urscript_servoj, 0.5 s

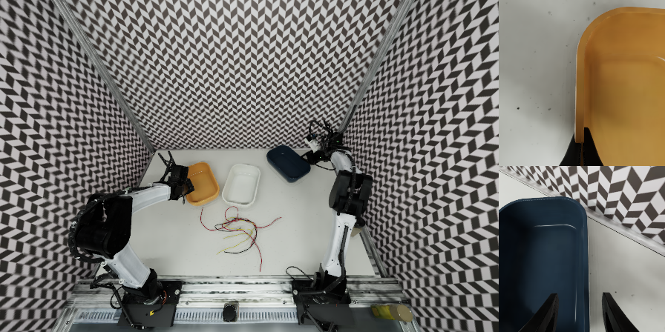R joints -15 139 120 -35 -37 -36, 597 -355 102, 59 46 -66, 57 -82 -6, 41. L joints -9 104 58 -12 -17 -33, 424 280 52, 54 20 -82, 45 -89 7, 2. Camera -41 -55 796, 63 1 -77, 0 -100 -1
servoj([-0.2632, 2.4331, 2.0905, -0.6165, -0.6436, -0.6366]) # right
rq_move(145) # right
servoj([-0.1578, 1.8176, 1.0192, -0.2169, -0.3015, -0.5775]) # left
rq_move(250) # left

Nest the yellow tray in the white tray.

rq_move(147) # right
servoj([-0.1380, 1.7422, 1.1137, -0.3830, -0.2922, -0.5577]) # left
rq_move(255) # left
